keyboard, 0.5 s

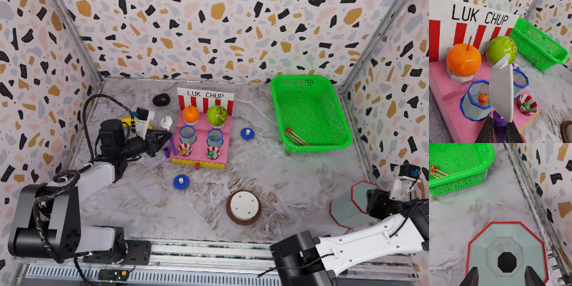R 461 637 229, 20 71 67, 95 2 -30, 42. L -145 687 455, 78 28 57, 63 -41 -66, 12. Camera 843, 2 85 53, 100 -2 0

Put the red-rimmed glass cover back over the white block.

R> r1 s1 l1 L> a9 f2 s1 i14 j6 x7
